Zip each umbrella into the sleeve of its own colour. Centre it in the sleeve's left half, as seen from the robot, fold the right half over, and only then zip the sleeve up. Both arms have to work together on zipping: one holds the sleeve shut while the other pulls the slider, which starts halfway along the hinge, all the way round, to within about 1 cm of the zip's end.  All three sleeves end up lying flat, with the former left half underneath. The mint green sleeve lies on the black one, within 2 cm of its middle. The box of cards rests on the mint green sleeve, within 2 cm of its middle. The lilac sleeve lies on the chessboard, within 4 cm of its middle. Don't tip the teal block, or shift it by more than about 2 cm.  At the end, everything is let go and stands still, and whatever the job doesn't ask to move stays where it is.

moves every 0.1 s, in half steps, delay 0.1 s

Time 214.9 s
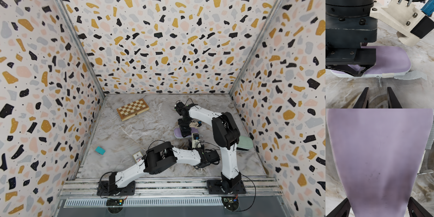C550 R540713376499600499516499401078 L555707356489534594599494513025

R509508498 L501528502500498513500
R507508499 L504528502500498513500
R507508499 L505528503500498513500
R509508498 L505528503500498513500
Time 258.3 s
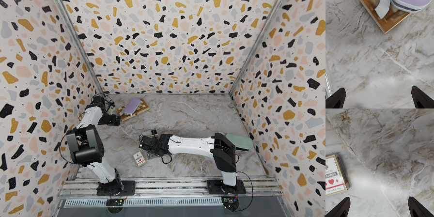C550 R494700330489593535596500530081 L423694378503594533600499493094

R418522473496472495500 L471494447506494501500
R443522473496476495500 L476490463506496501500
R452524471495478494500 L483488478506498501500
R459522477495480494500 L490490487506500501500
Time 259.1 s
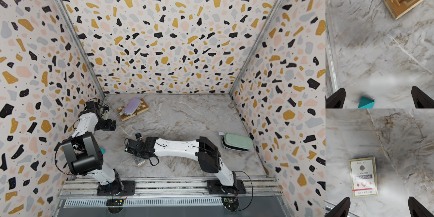C550 R475702326482593533588500547081 L417693369500594535600501499094

R481522482495488494500 L498492494
R484522482495488494500 L499492496
R482522484495490494500 L500492497
R482524484493490495500 L502492499
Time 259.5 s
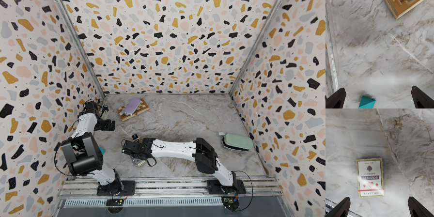C550 R472702325482593532586499551081 L416693368500594535600501499094

R482524481493490495500 L502492499
R486524483493490495500 L500492500
R490524485495492494500 L498494501
R496522485495494494500
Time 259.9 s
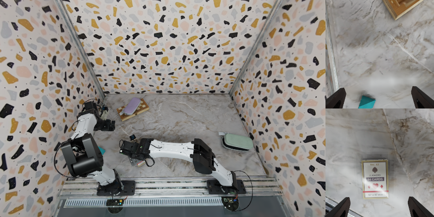C550 R469702324481593531585499553081 L416692368501593536600500498094

R497522487495494494500
R500522487495494497500
R499522488495496497500
R499520488495496497500
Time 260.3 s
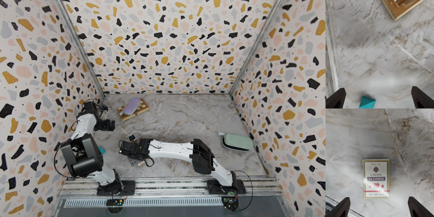C550 R469703323481593531584499554081 L416692368501593537600500498094

R498518491
R499512496
hold
R500496500
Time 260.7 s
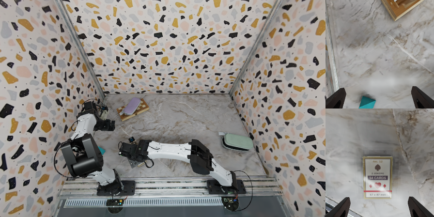C550 R469706322483594528583499556081 L416692368501593537600500498094

R500496503
R500496503
R500496503
R500496503
R501496502
R501496502
R501496502
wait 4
R500494500
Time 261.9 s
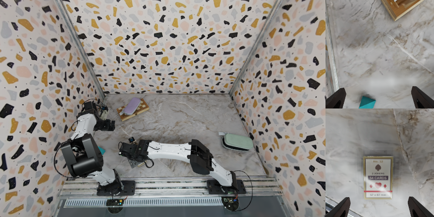C550 R469706322483594528583499556081 L416692368501593537600500498094

R500494500
R500494500
R500494500
R497504502
R495514507
R492534509
R489548509500502500500
R491550507
R492554509
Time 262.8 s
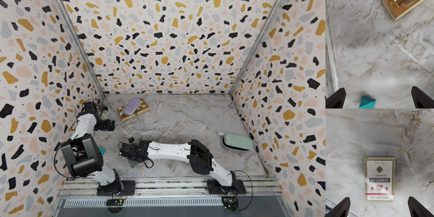C550 R468707322481594529583500556081 L416692368501593537600500498094

R495562509
R497564510501502494500
R500562510499502493500
R502552509501502494500
